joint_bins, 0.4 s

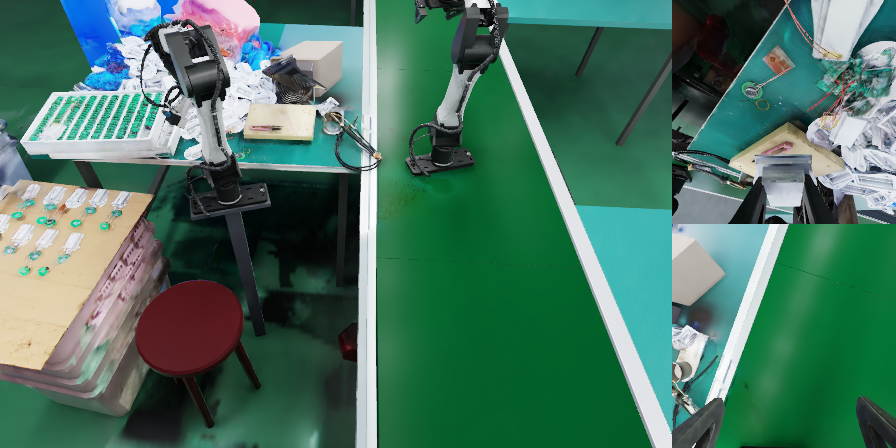R joints -13 78 99 -83 -7 -11, 280 -349 311, 48 2 -88, 2 -100 -1, 94. L joints 15 81 62 -74 22 -99, 226 303 130, 4 -38 -92, 91 39 -12, 25. Camera -878 268 867, 63 -19 -75, -27 -96 2

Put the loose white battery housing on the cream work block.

128 128 128 128 128 128 255 88 151 141 146 124 124 0
